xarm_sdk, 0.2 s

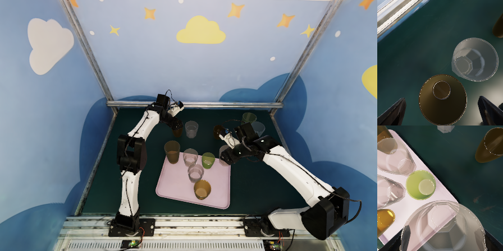R 290 -141 178, 37 30 -88, 62 -78 -1, 83. L 531 128 131, 41 -44 -80, -73 -68 0, 94. Camera -115 65 879, 64 -1 -77, 0 -100 2
right.set_servo_cartesian([290.0, -140.7, 177.8, -179.5, -28.2, 38.3])
right.set_gripper_position(720)
left.set_servo_cartesian([530.7, 127.7, 131.3, 179.9, -37.1, -46.8])
left.set_gripper_position(819)

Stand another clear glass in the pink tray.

right.set_servo_cartesian([289.6, -139.8, 182.6, -180.1, -29.7, 39.2])
right.set_gripper_position(607)
left.set_servo_cartesian([531.4, 122.6, 131.0, 180.1, -39.3, -50.5])
left.set_gripper_position(812)
